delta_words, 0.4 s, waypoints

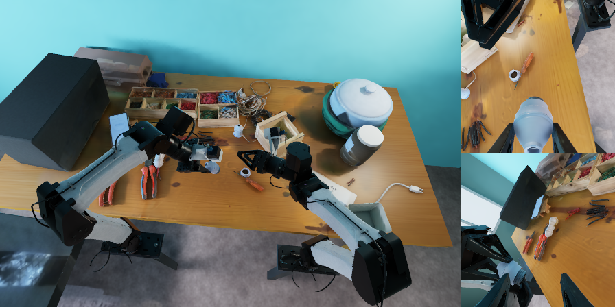R 58 694 399, -85 22 47, 44 80 41, 53. L -59 696 361, 64 77 0, -18 15 -97, 38. Camera 935, 2 86 50, 100 -2 0

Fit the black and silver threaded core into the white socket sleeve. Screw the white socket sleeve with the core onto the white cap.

R right 5 down 41 away 13 tipnear 4 cw 2 tipright 16 open 1 L left 12 down 64 near 15 tipnear 3 ccw 5 tipleft 16 close 6
